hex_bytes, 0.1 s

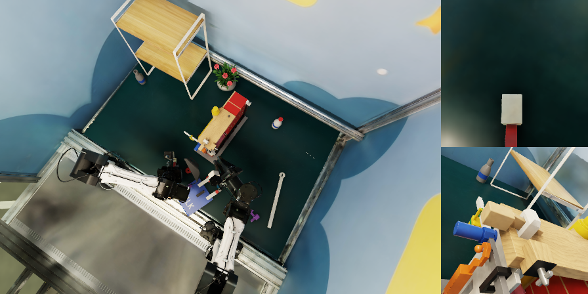R -4 808 114, -56 13 82, 66 -53 53, 19. L -216 965 108, 2 82 57, 100 -1 -3, 30. Camera 1007, 1 98 21, 100 -1 0

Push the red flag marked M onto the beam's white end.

800800800800800800CC48057FA8168157FF7F8AF0
